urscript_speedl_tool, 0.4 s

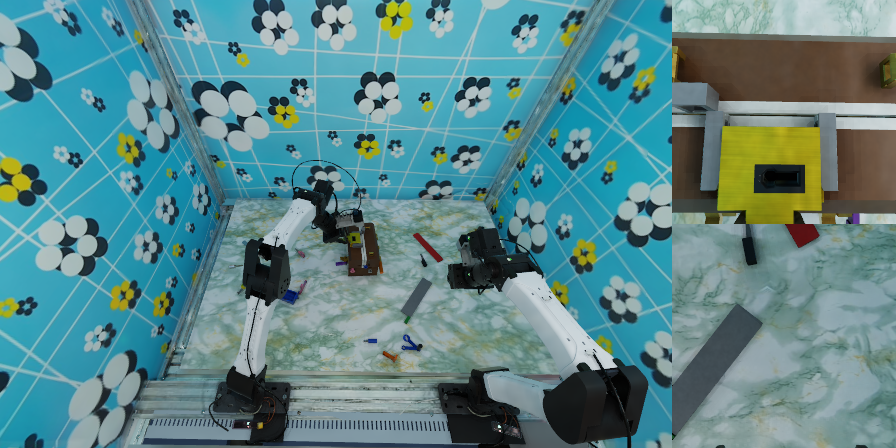R 356 723 396, 1 91 41, 100 -1 0, 57. L 26 756 570, 58 82 2, 3 0 -100, 20. Camera 883, -1 77 64, 100 1 0

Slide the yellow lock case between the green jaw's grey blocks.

speedl(in_tool([0.000, 0.000, 0.000, 0.00, 0.00, 0.00]), a=5) # right
rq_move(97) # right
speedl(in_tool([0.000, 0.000, 0.000, 0.00, 0.00, 0.00]), a=5) # left
rq_move(255) # left
